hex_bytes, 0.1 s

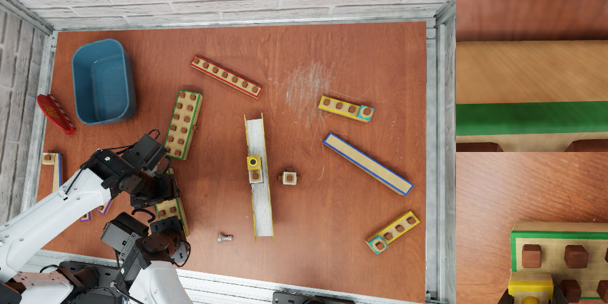R -241 645 -149, -13 99 -4, -30 0 95, 30. L -287 672 -57, 10 94 -33, 96 1 29, 63. Camera 696, -16 98 10, 99 17 0

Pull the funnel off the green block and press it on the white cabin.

81F81D7CC7E58257FEFFF800800800800800800C29
